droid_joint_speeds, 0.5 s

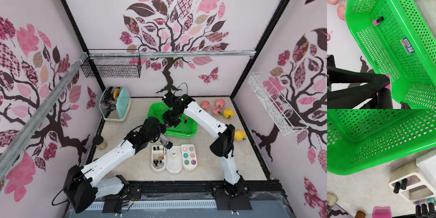R joints 43 125 131 -81 -14 85, 315 48 200, 4 35 -93, -64 -71 -29, 17. L joints -42 70 54 -22 -5 105, 286 70 216, 65 -46 -60, -29 59 -76, 30. Camera -132 65 887, 64 0 -76, -1 -100 -1

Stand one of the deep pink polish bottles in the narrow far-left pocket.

[0.00, 0.00, 0.00, 0.00, 0.00, 0.00, 0.99, 0.00, 0.01, 0.00, 0.00, 0.00, 0.00, 0.94]
